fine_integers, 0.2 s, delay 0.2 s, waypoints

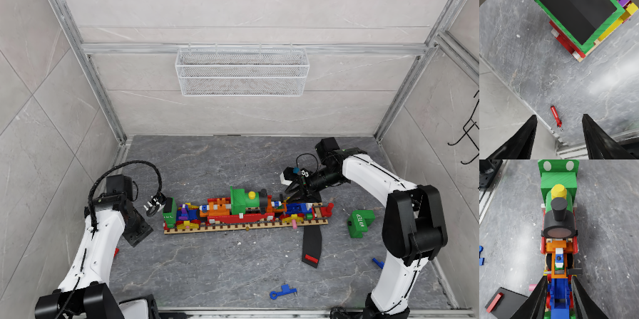R 348 -104 140, -4 71 -70, 100 7 1, 32. L 243 369 124, 26 12 -96, -66 -71 -27, 61. Camera -120 65 888, 64 -1 -77, 0 -100 1
34757,-10388,13993,-16874,-18099,-7103,3218,24295,36884,12437,-27058,10889,-3000,6076

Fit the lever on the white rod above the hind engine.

34755,-10384,13992,-16953,-18182,-7058,3250,22925,39954,10421,-28624,9261,-257,6092
